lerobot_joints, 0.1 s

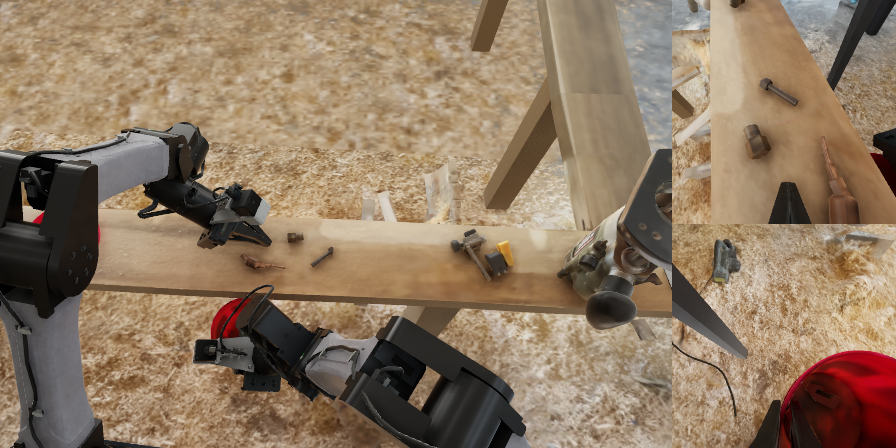R joints 63 140 73 16 -20 -29, 182 179 -87, -3 68 -73, 99 11 6, 8. L joints -4 132 86 -56 56 103, 361 150 20, -18 -81 -56, -98 19 3, 0. Camera 61 -11 766, 42 6 -91, 12 -99 -1
{"right_j1.pos": 63.1, "right_j2.pos": 139.6, "right_j3.pos": 73.0, "right_j4.pos": 16.1, "right_j5.pos": -19.5, "right_j6.pos": -28.8, "right_grip.pos": 8, "left_j1.pos": -3.6, "left_j2.pos": 131.6, "left_j3.pos": 85.6, "left_j4.pos": -55.8, "left_j5.pos": 56.1, "left_j6.pos": 102.8, "left_grip.pos": 0}

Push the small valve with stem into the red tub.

{"right_j1.pos": 61.5, "right_j2.pos": 135.0, "right_j3.pos": 66.6, "right_j4.pos": 19.9, "right_j5.pos": -19.1, "right_j6.pos": -28.2, "right_grip.pos": 0, "left_j1.pos": -4.9, "left_j2.pos": 131.1, "left_j3.pos": 78.7, "left_j4.pos": -49.7, "left_j5.pos": 57.4, "left_j6.pos": 103.8, "left_grip.pos": 0}
